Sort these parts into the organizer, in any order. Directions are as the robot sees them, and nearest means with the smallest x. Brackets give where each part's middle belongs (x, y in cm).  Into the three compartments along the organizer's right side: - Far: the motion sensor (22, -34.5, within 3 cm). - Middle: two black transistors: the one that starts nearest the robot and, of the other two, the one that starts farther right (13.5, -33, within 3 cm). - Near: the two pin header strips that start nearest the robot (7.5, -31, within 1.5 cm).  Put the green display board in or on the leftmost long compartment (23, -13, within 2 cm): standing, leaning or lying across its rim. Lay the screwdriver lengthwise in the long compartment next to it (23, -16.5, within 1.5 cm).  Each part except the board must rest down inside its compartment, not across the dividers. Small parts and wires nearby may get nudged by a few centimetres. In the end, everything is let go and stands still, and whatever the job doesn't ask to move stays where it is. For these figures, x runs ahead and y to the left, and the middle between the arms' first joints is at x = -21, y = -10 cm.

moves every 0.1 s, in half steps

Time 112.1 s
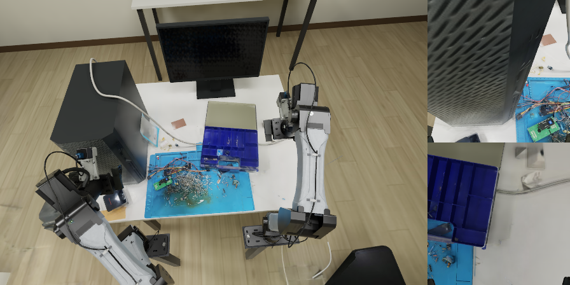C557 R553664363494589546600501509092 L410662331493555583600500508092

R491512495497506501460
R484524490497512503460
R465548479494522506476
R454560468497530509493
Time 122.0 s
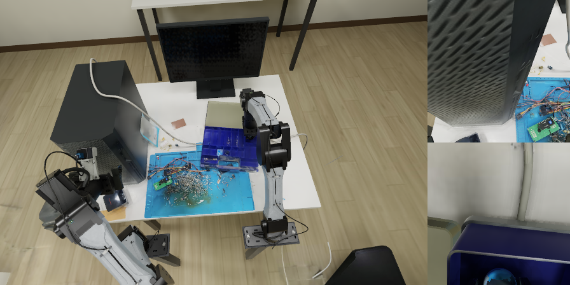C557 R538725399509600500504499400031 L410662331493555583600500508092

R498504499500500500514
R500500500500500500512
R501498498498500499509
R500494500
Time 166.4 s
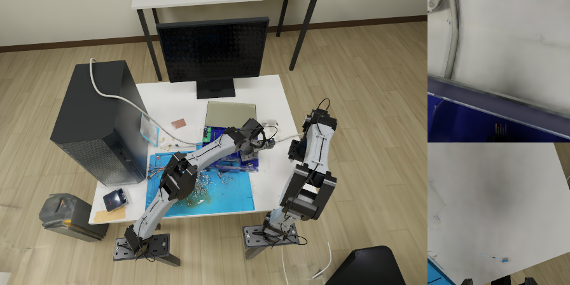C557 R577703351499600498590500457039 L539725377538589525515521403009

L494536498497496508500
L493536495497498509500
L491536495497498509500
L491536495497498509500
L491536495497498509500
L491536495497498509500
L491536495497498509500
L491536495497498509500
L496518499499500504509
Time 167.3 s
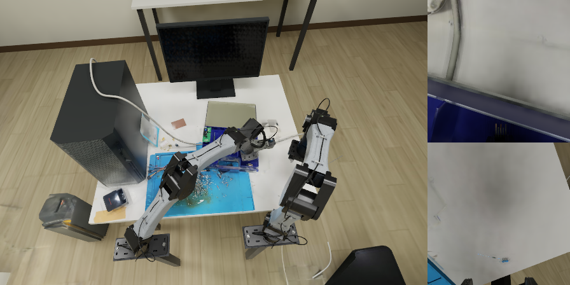C557 R577703351499600498590500457039 L539725377538589526516521404010

L502498501500500500509
L500484500501502498506
L501472498501502496500
L499442496507504492500
L500410494510504489500
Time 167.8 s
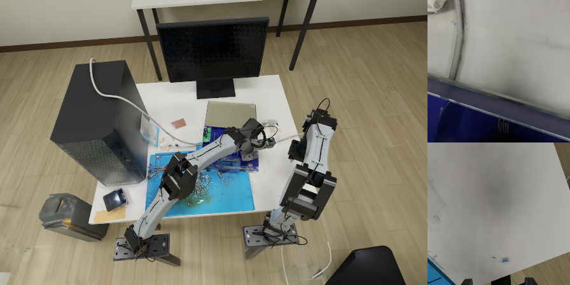C557 R577703351499600498590500457039 L539725377538589527516522404017

L483386481511504487500
L470362472514504486500
L441362447508504490500
L417376430505502493500
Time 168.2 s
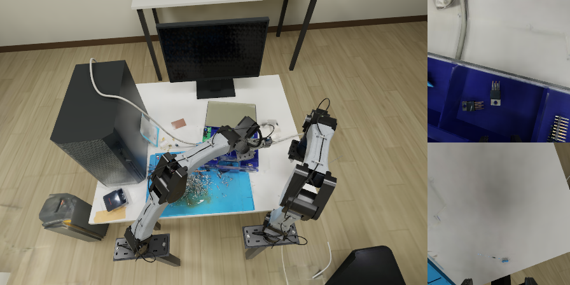C557 R577703351499600498590500457039 L532714371538588527516522404017

L411402423501502498500
L414420426498502499500
L434438442499502497533
L451448454501502496533
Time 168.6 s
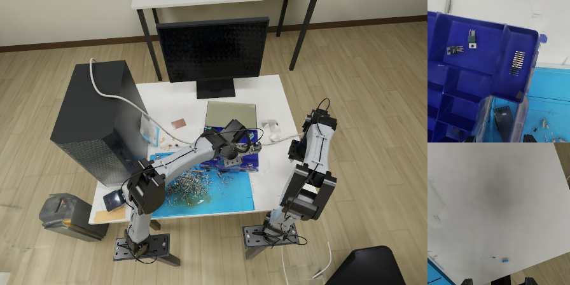C557 R577703351499600498590500457039 L520707361536590525515521403035

L472456471502502494515
L485462482502502494500
L491464488502502494500
L491464488502502494500
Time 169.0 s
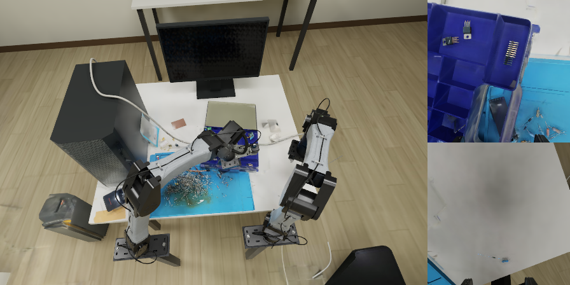C557 R577703351499600498590500457039 L517706359535591524515520403050

L493464489505502493500
L495462490505502493500
L495462492505502493500
L496460494505502491500
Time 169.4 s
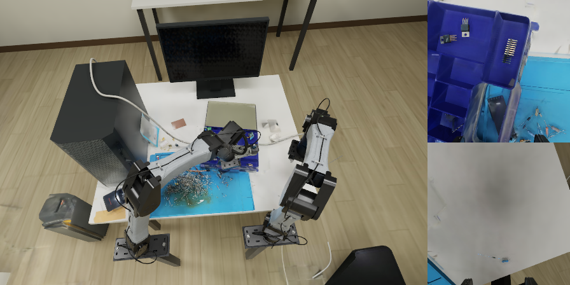C557 R577703351499600498590500457039 L517707358534591524515520403050

L496460492505502491500
L496458492505502493500
L496458492505502491500
L496458494505502491500
L496458494505502491500
L496458492505502491500
L496458492505502491500
L496458492505502491500
L496458492505502491500
L496458492505502491500
L500462494505502493500
L501476496
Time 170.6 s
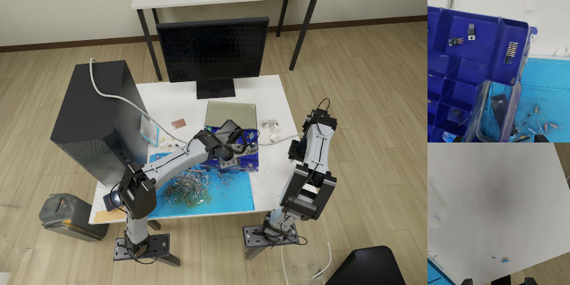C557 R577703351499600498590500457039 L516702358537589526516521404050

L501492498
hold
hold
hold
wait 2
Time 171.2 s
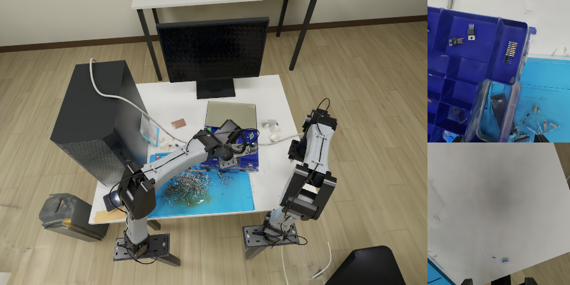C557 R577703351499600498590500457039 L516702358537589526516521404050

hold
hold
L502496501
L502496501
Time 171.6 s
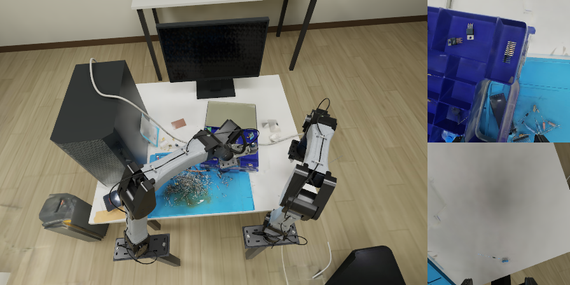C557 R577703351499600498590500457039 L516702357537589525515521403050

L501496503
L501498503
L502496501
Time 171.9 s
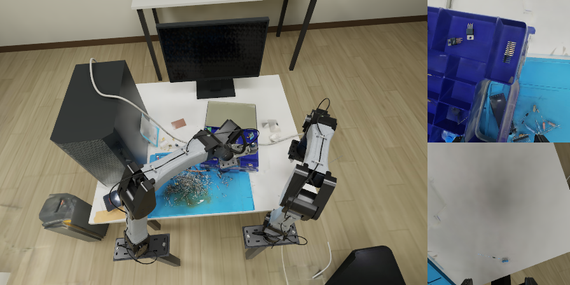C557 R577703351499600498590500457039 L516702357537589525515521403050

done
